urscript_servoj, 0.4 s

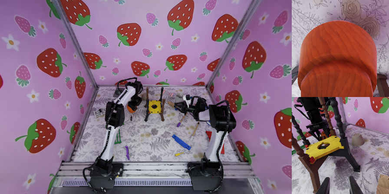R joints -5 120 51 54 -75 1, 424 -178 118, 34 94 -8, 90 -35 -25, 27. L joints -20 138 128 -79 0 -76, 443 144 71, 0 -1 -100, 83 -56 1, 59. Camera -124 55 882, 64 0 -77, 0 -100 -1
servoj([-0.0868, 2.0898, 0.8964, 0.9357, -1.3043, 0.0149]) # right
rq_move(183) # right
servoj([-0.3444, 2.4162, 2.2365, -1.3807, 0.0022, -1.3278]) # left
rq_move(96) # left

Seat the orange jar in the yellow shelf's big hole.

rq_move(181) # right
servoj([-0.3441, 2.4245, 2.2442, -1.3949, 0.0044, -1.3277]) # left
rq_move(204) # left
